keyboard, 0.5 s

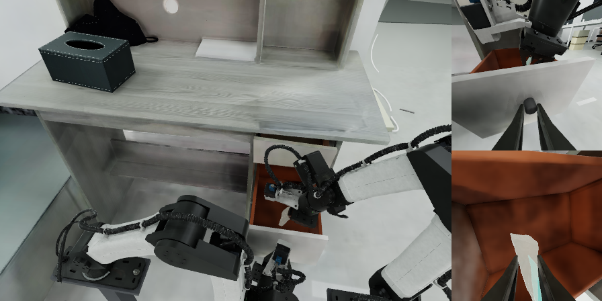R 189 681 461, -20 90 38, 34 -30 89, 28. L 144 697 350, 42 12 90, 90 1 -43, 20. Camera 793, 0 70 72, 100 0 0

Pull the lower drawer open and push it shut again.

R> a10 f26 w9 x3 L> x6
